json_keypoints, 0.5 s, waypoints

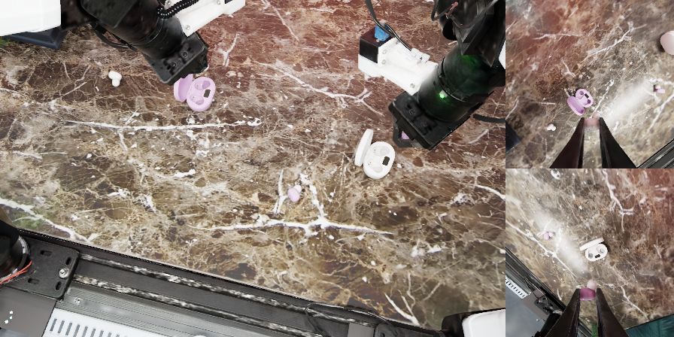R 247 -188 138, 1 16 -99, 80 -60 -9, 19. L 292 103 143, 35 -25 -90, -67 -74 -5, 19. Camera -94 -70 700, 40 10 -91, 23 -97 0
{"right": {"points": [246.2, -207.8, 256.1, 231.4, -176.7, 139.4, 262.8, -200.1, 135.8]}, "left": {"points": [249.6, 133.1, 251.2, 278.4, 88.0, 142.0, 304.7, 117.1, 144.0]}}

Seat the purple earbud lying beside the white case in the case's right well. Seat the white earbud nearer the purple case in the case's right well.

{"right": {"points": [281.9, -195.5, 266.1, 258.4, -175.7, 148.8, 274.4, -206.2, 145.5]}, "left": {"points": [287.0, 106.3, 261.3, 306.0, 95.9, 142.0, 318.4, 128.2, 146.3]}}
